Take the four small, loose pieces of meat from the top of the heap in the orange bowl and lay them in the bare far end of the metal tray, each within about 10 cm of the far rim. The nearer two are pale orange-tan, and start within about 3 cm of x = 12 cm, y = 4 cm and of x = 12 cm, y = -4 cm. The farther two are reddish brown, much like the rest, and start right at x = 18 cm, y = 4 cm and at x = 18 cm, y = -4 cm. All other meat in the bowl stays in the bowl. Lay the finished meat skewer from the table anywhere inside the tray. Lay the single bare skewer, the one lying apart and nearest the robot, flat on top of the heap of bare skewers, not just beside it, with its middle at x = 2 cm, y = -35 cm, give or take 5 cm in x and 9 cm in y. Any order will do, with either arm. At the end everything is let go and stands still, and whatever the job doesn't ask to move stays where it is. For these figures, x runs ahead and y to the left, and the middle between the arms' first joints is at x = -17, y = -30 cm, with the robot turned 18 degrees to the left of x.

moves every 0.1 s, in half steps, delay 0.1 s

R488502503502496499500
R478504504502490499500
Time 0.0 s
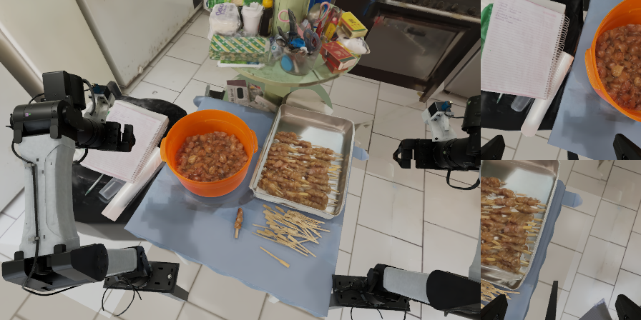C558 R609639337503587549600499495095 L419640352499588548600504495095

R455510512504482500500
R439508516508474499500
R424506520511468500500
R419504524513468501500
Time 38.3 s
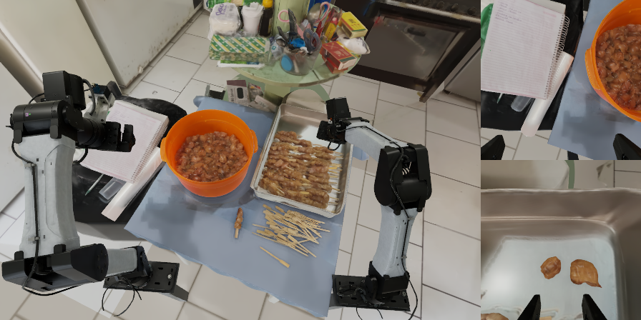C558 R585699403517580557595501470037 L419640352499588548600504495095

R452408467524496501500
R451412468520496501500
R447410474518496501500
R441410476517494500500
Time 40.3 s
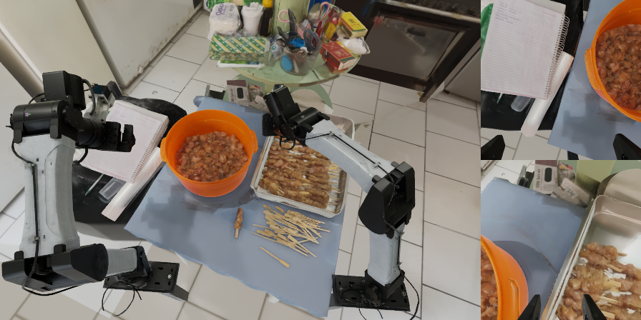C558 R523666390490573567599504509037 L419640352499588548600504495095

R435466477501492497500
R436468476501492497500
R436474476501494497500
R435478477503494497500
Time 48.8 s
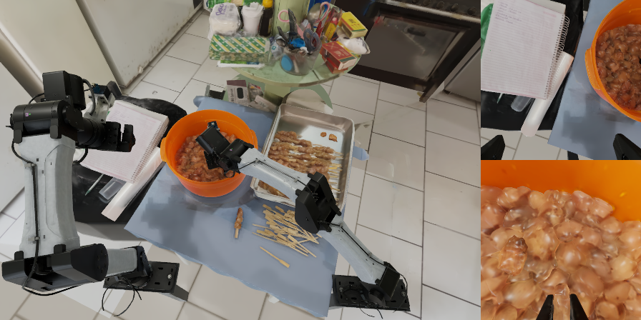C558 R479697381480577561595500530015 L419640352499588548600504495095

R490358523524498527500
R502346532526498528500
R501356530524500527500
R519350531526502526500
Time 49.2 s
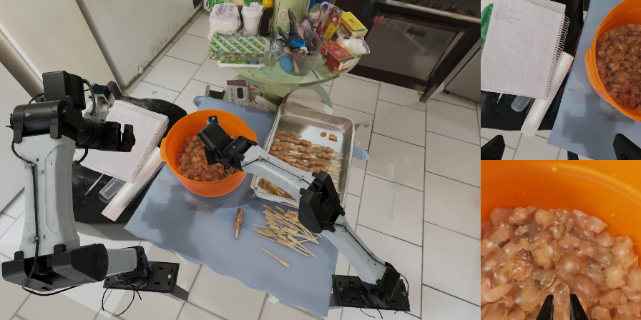C558 R480691383478574563595502531015 L419640352499588548600504495095

R532344532526502526500
R525354524522502523500
R508360525523500525500
R515360522523500525500
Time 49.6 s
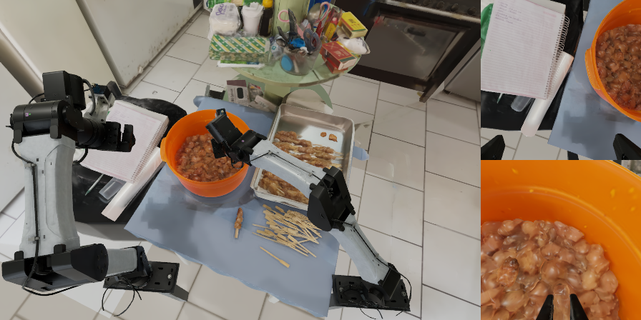C558 R486686387479572566596503528015 L419640352499588548600504495095

R532360522522502523500
R528362517522502522500
R541348527524506523500
R550350527524506523500
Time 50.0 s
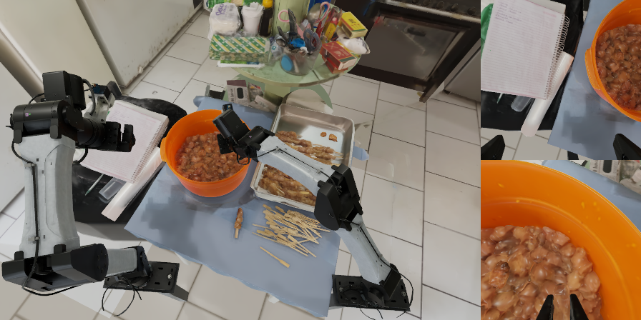C558 R492681388479571567597504526015 L419640352499588548600504495095

R564360524523508519500
R572360525523508519500
R572362525523510521500
R572366523525508518500
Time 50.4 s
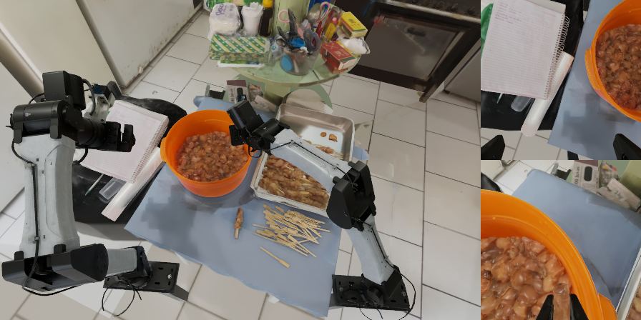C558 R504675391483571569598504520015 L419640352499588548600504495095

R573372520525508518500
R573378520525508518500
R575384520522510517500
R575386522524510516500
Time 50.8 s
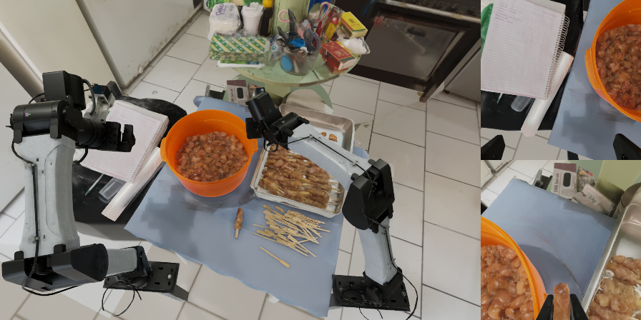C558 R517671394488570570599503513015 L419640352499588548600504495095

R577392519524510516500
R578400516523510514500
R576408517523512514500
R575414520525512514500
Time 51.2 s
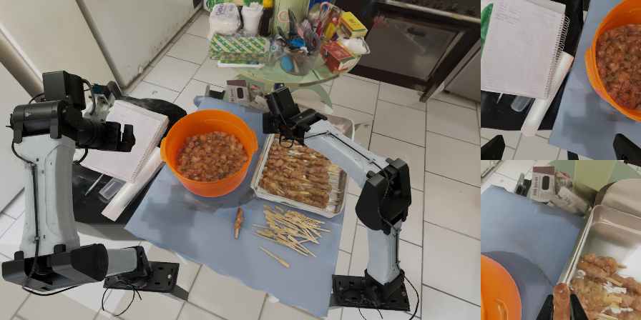C558 R531670397494570571600503505015 L419640352499588548600504495095

R574424518525510514500
R573430520525510514500
R569434522527510513500
R565436523527510513500
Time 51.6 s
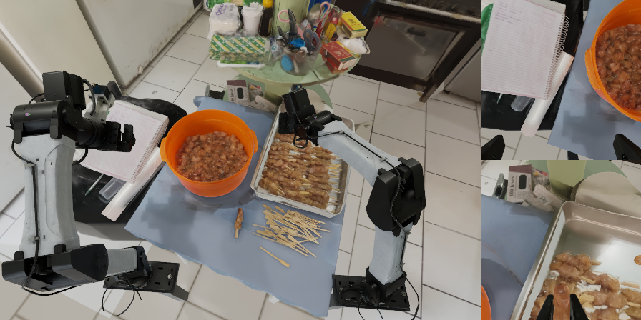C558 R545674398501571570600502497015 L419640352499588548600504495095

R561444523528508510500
R558446526528508510500
R554452528528508510500
R553452530528508510500
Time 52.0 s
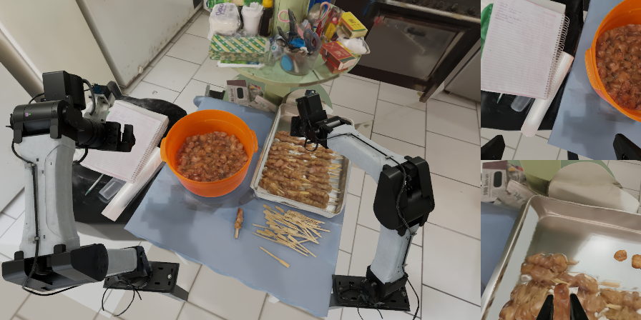C558 R557682399506572569599501490015 L419640352499588548600504495095

R549458532528506510500
R548464535528506510500
R543474539527504509500
R541482542526504507500
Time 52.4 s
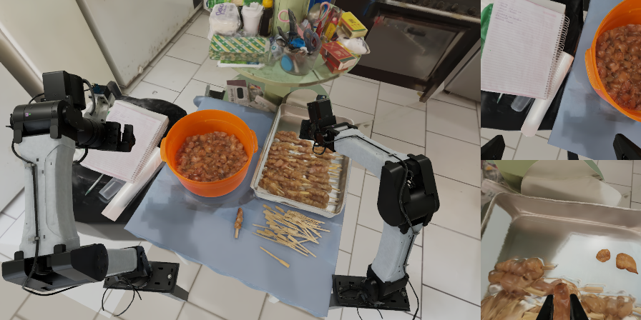C558 R567688401510571570599502484015 L419640352499588548600504495095

R538492547524504506500
R537508550519502505500
R538512556514502503500
R533510562514500503500
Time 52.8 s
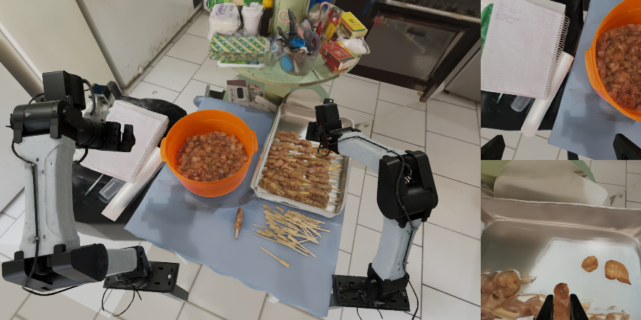C558 R575697405513571569598502480015 L419640352499588548600504495095

R525500572510498503500
R516484584510496503500
R506458573512496504500
R500464554501494502500
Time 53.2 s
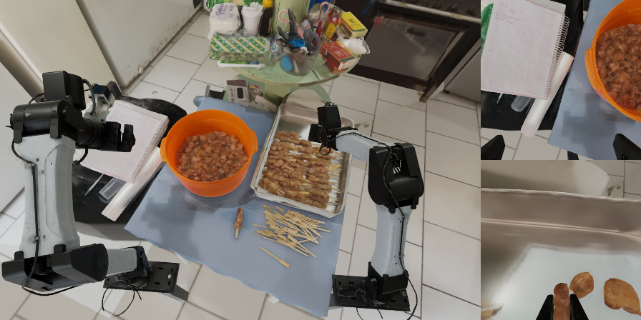C558 R580707413514574565598500479015 L419640352499588548600504495095

R497476540491494499500
R496476534492494501500
R499488520494494500500
R501490508496496501500
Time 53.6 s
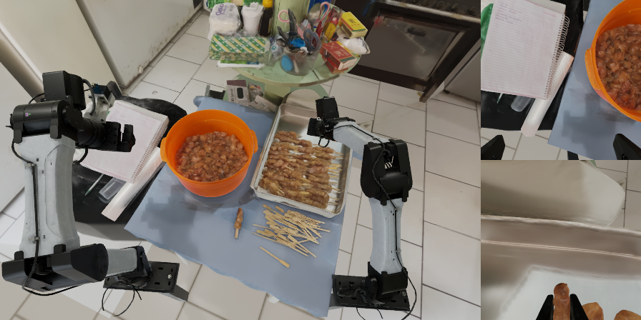C558 R580710417514579559598498481015 L419640352499588548600504495095

R499484513
R500492511
R501496508
R501502508
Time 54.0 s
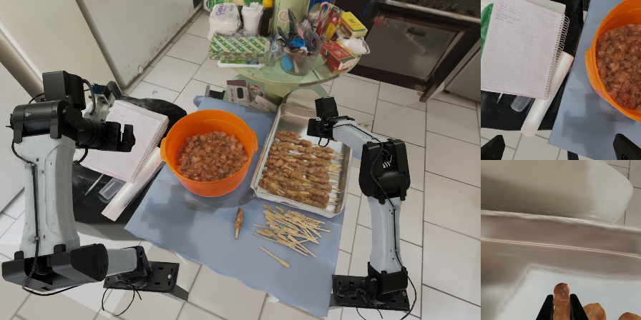C558 R580710418513580559598498481015 L419640352499588548600504495095

R502506506
R503510503
R504514500
R504512499
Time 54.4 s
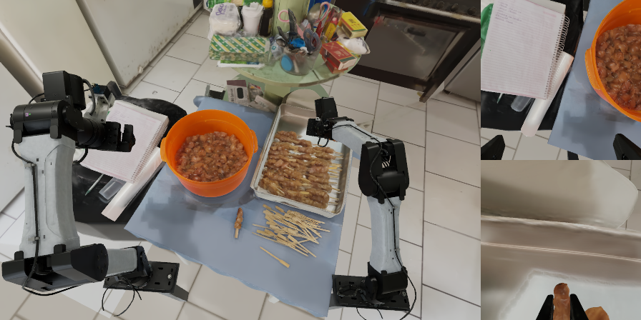C558 R579710419512578561598499482015 L419640352499588548600504495095

R507512495
R508512493
R508510493
R507510491
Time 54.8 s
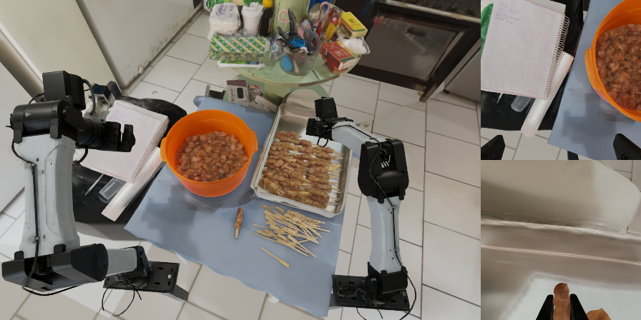C558 R579711420512578562598499482015 L419640352499588548600504495095

R507510491
R507510491
R509510490493500499500
R509508490493500499500
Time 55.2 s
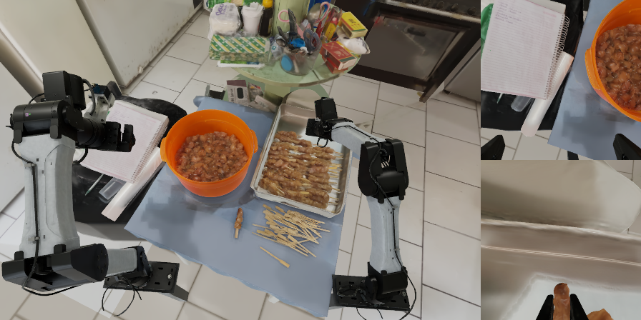C558 R579712419512578562598499482016 L419640352499588548600504495095

R507502495
R507502495
R507496495496500500514
R507490495497500499511
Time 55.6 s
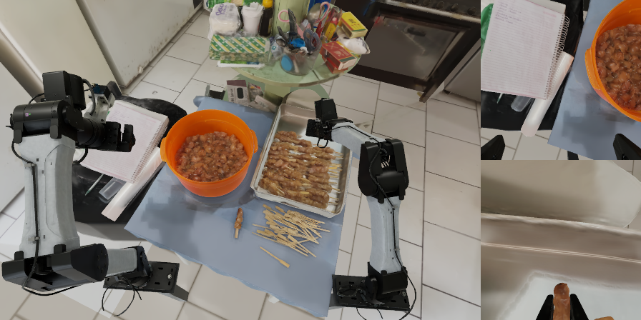C558 R579712419512578561598499482019 L419640352499588548600504495095

R503478497497500499507
R497468497
R497442497502498499500
R496420500506500500500
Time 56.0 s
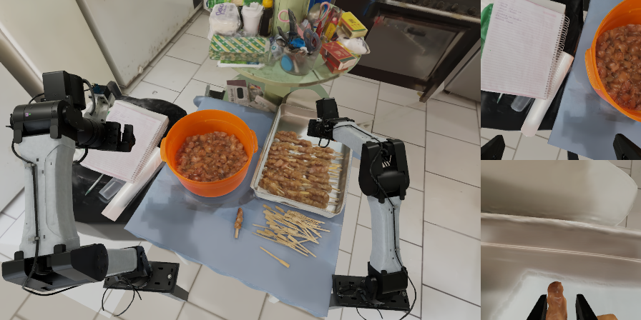C558 R580712418512580559598498482027 L419640352499588548600504495095

R498400484518500501500
R499380470529500503500
R501366459535500506500
R499354470542500507500
